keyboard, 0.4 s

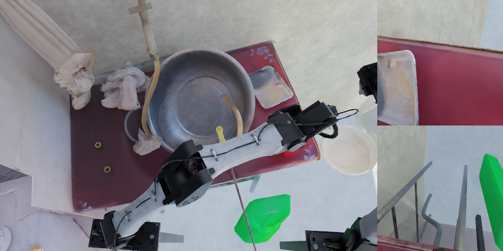R 396 743 394, -5 98 19, 24 20 -95, 0. L 198 783 349, 18 75 63, 32 56 -76, 46. Camera 855, -13 91 39, 99 14 0

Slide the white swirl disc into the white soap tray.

L> a6 f20 w38 i1 x1
